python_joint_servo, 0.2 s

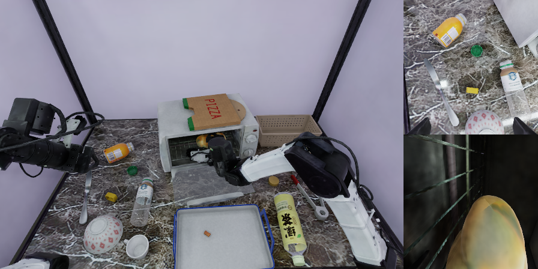R joints 51 133 81 33 37 -78, 468 -20 89, 95 17 -26, 26 3 97, 71. L joints -8 58 67 -64 2 3, 251 357 236, 56 -13 -82, -20 -98 1, 79. Camera -159 22 684, 75 0 -66, -2 -100 -2
right.servo_j([0.885, 2.320, 1.413, 0.576, 0.641, -1.366])
right.gripper.move(0.071)
left.servo_j([-0.145, 1.014, 1.171, -1.110, 0.043, 0.056])
left.gripper.move(0.079)

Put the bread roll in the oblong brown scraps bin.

right.servo_j([0.905, 2.254, 1.391, 0.394, 0.640, -1.293])
left.gripper.move(0.080)
